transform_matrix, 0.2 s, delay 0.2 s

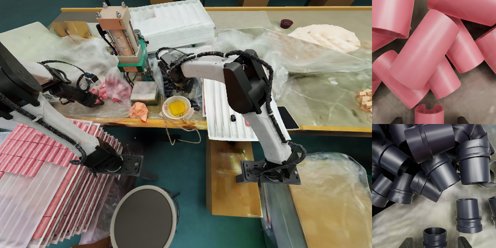R 409 48 20, 50 -8 -86, -30 -95 -9, 40. L 309 497 14, 37 -19 -91, -44 -90 0, 49. Camera -86 1 555, 46 5 -89, 5 -100 -3
right matrix: 0.811 -0.304 0.500 0.409 -0.305 -0.949 -0.082 0.048 0.499 -0.085 -0.862 0.020; gripper: 0.040
left matrix: 0.816 -0.439 0.375 0.309 -0.398 -0.898 -0.186 0.497 0.419 0.003 -0.908 0.014; gripper: 0.049

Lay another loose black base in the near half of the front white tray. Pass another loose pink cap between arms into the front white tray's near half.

right matrix: 0.815 -0.305 0.492 0.408 -0.310 -0.948 -0.076 0.048 0.489 -0.091 -0.867 0.019; gripper: 0.019
left matrix: 0.819 -0.439 0.370 0.307 -0.395 -0.898 -0.192 0.496 0.417 0.011 -0.909 0.013; gripper: 0.028
